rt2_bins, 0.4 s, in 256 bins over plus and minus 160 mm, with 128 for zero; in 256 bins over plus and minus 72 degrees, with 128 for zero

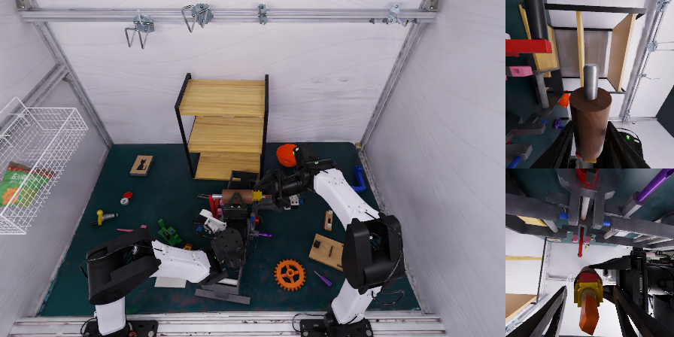R 331 -88 205, 3 86 -51, -100 0 -7, 65. L 321 -22 198, 100 -1 4, -4 -1 100, 44. Camera -139 -67 873, 66 0 -75, -1 -100 0

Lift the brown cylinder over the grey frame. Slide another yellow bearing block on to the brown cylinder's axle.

0 124 120 131 128 128 130 73 128 128 127 128 128 129 255
